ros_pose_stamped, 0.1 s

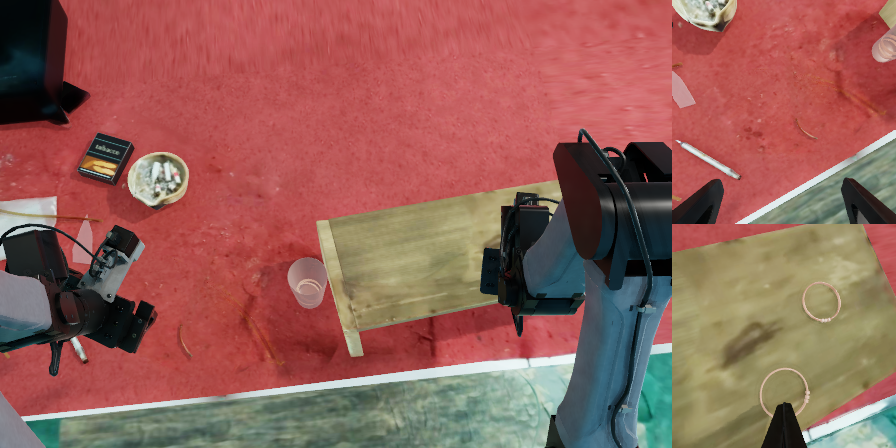R 315 -309 151, 41 -26 -87, -27 -95 15, 0. L 303 271 197, 34 -22 -91, -50 -86 2, 88. Camera -1 0 1099, 40 -4 -91, -10 -99 0
right_pose: {position: {x: 0.3153, y: -0.3093, z: 0.1513}, orientation: {x: 0.961, y: -0.115, z: 0.229, w: 0.107}}
right_gripper: {position: 0.0000}
left_pose: {position: {x: 0.3028, y: 0.2706, z: 0.1965}, orientation: {x: 0.944, y: -0.254, z: 0.199, w: 0.062}}
left_gripper: {position: 0.0882}

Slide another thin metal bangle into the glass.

right_pose: {position: {x: 0.3181, y: -0.3084, z: 0.1441}, orientation: {x: 0.961, y: -0.112, z: 0.232, w: 0.102}}
left_gripper: {position: 0.0880}
